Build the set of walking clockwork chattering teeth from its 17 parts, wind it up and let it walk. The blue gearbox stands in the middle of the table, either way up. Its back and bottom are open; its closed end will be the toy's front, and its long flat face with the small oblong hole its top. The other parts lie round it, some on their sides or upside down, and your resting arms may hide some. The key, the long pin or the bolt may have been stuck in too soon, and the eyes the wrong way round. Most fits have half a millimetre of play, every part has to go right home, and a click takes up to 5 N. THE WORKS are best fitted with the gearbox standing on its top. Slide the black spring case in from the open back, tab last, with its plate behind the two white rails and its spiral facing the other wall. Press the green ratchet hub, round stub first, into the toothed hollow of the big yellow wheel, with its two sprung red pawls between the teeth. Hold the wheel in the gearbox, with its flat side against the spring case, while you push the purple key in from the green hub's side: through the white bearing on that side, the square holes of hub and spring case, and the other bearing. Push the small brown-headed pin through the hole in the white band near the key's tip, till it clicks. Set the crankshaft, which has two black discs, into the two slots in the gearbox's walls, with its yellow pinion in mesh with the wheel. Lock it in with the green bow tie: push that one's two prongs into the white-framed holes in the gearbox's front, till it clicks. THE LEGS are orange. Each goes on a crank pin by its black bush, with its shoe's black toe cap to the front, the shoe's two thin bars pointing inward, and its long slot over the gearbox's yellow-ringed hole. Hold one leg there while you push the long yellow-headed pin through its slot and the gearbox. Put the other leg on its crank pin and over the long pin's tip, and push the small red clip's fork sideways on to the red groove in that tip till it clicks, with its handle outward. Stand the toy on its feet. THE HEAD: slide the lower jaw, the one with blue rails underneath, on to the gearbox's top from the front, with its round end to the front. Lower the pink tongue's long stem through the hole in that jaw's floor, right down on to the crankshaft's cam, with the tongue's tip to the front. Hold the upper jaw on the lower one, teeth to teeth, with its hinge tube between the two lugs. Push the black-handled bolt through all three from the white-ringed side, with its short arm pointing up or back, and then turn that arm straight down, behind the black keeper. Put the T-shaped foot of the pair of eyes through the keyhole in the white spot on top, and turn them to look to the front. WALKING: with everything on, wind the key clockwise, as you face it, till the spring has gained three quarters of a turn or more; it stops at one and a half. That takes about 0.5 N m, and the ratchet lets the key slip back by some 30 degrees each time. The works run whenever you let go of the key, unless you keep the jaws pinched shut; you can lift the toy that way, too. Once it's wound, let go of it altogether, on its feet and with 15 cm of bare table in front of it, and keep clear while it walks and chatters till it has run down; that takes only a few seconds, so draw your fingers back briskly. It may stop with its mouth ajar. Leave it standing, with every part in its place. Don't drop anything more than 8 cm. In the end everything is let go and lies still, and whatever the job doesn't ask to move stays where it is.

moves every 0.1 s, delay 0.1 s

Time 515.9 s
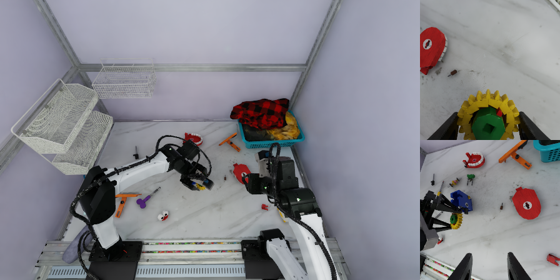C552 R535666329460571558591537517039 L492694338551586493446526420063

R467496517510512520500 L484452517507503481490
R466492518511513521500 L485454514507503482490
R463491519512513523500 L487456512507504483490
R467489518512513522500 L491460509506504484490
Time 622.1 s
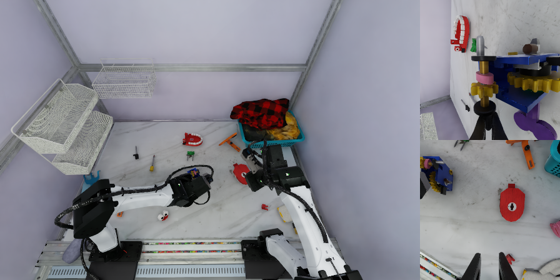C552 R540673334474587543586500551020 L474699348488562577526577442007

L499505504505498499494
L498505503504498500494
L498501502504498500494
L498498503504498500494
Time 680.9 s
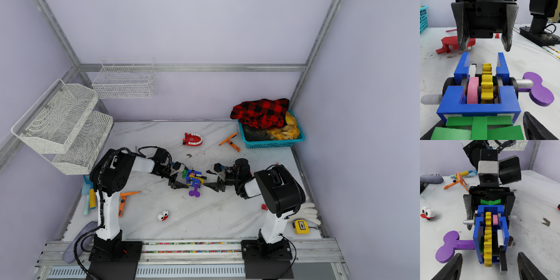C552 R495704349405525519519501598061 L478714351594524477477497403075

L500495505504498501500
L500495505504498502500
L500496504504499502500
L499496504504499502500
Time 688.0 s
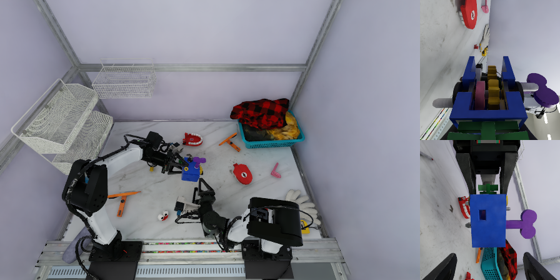C552 R488682332472501596530405510074 L476679347593526475529405511046

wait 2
R498501506499499500500
R496502513
R495501518
R495501520
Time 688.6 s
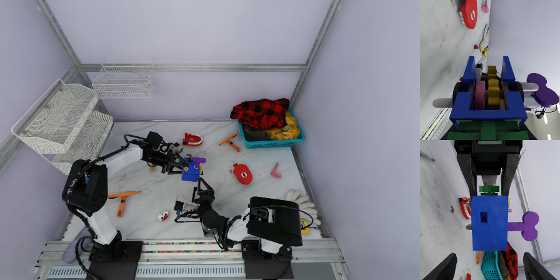C552 R488682334472502596529405511074 L476679347593526475529405511046

R495501514
R494501511
R495501510
R496500510
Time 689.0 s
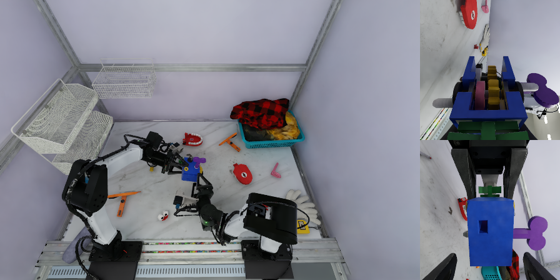C552 R486683338472503596529405511074 L476679347593526475529405511046

R497499509
R497499509
R497499510
R498499510
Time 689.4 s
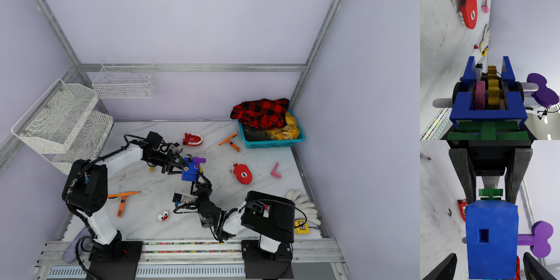C552 R485683341471503596529405511074 L476679347593526475529405511046

R499499507
R499499504
R500499502
R500499502
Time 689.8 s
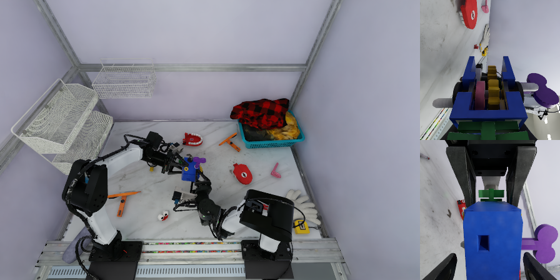C552 R485683342471503596529405512074 L476679347593526475529405511046

R501499502
R501499502
R501498502
R501499502
hold
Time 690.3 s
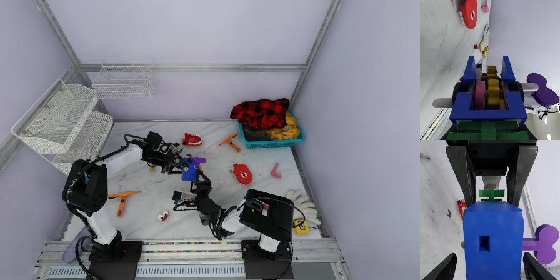C552 R485683343471503596529405512074 L476679347593526475529405511046

hold
hold
hold
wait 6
R500499500500500501460
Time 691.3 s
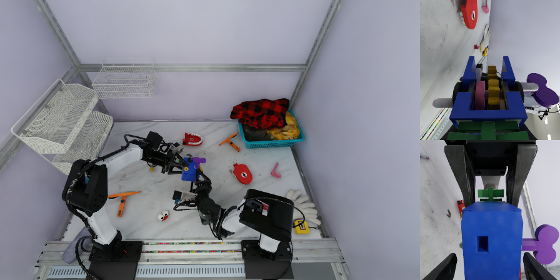C552 R485683343471503596529405512074 L476679348593526475529405511046

R500500500499500501460
R500500500499500500460
R500500500499500500460
R500500500499500500460
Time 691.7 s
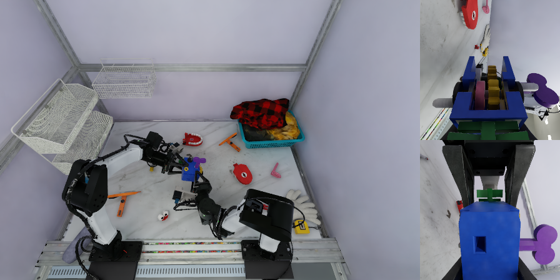C552 R485683343471503596530405512046 L476679348593527475530405511046

R500500500500500500460
hold
hold
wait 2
L500499500500501500516
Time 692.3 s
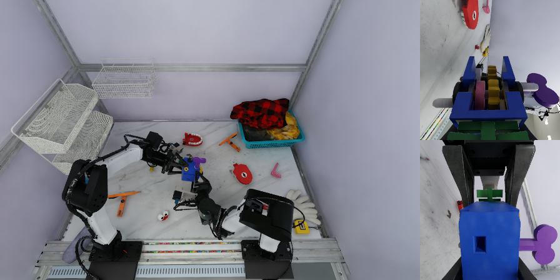C552 R485683343471503596530405512046 L476680348593527475530405511046

L500499500500501500516
L500499500500501500515
R500496500
R500495500
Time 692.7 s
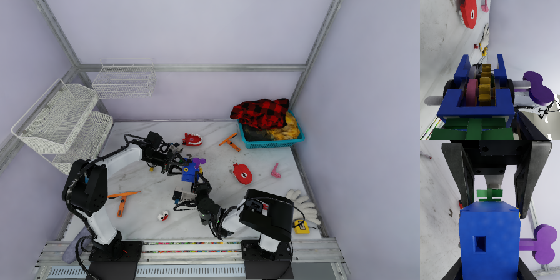C552 R485684343471504596528405513046 L476679347593526475529405510061

R500496500
R500497500 L500502501
R500497500 L500503501
R500498500 L500504501
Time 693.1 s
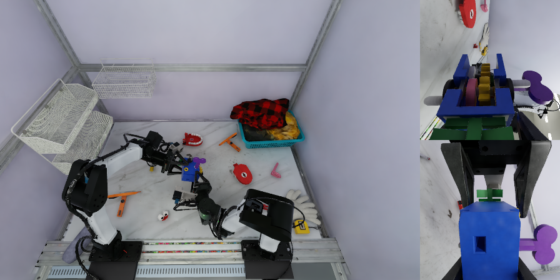C552 R485683343471503596530405512046 L476678347593526474529405510061

L500504501
L500504501
L500504501
L500504501
L500504501
